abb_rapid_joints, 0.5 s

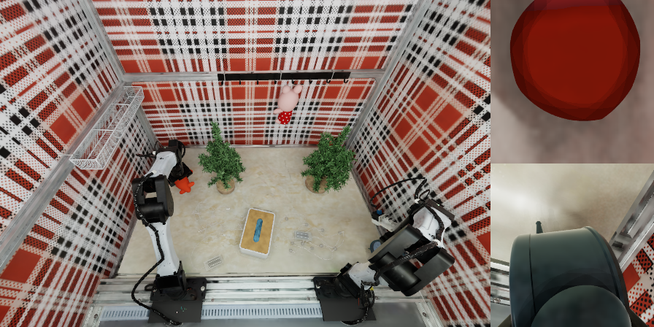R joints -54 81 59 -70 7 -75, 113 -496 108, -11 -5 -99, 36 -93 1, 62. L joints 6 124 103 -58 -8 -35, 457 377 74, 18 15 -97, 67 -74 1, 64. Camera -121 55 879, 65 0 -76, -1 -100 0
T_ROB_R: MoveAbsJ [-54.1,81.1,59.2,-70.0,7.1,-75.2], vmax, fine, tool0;
T_ROB_R: g_MoveTo 61.9;
T_ROB_L: MoveAbsJ [6.4,123.9,102.7,-58.0,-7.5,-35.0], vmax, fine, tool0;
T_ROB_L: g_MoveTo 64.1;

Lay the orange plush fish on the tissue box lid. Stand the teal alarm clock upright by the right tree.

T_ROB_R: MoveAbsJ [-44.3,84.2,65.7,-76.4,5.3,-48.4], vmax, fine, tool0;
T_ROB_R: g_MoveTo 57.4;
T_ROB_L: MoveAbsJ [3.4,90.0,64.9,-51.0,-3.0,-20.2], vmax, fine, tool0;
T_ROB_L: g_MoveTo 59.4;
